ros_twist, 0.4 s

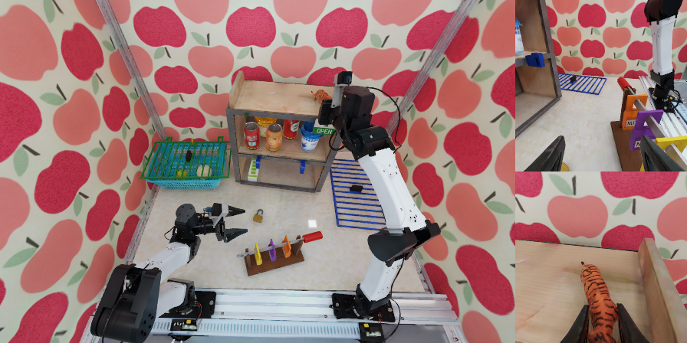R 515 -162 467, 98 7 -21, 7 -100 1, 28. L 223 114 194, 16 -99 -2, -99 -16 0, 69. Camera -94 55 867, 62 1 -78, 2 -100 0

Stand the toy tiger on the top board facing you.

right_twist: {linear: {x: -0.002, y: 0.001, z: 0.012}, angular: {x: 0.00, y: -0.03, z: -0.23}}
right_gripper: {position: 0.000}
left_twist: {linear: {x: 0.000, y: 0.000, z: 0.000}, angular: {x: 0.00, y: 0.00, z: 0.00}}
left_gripper: {position: 0.070}
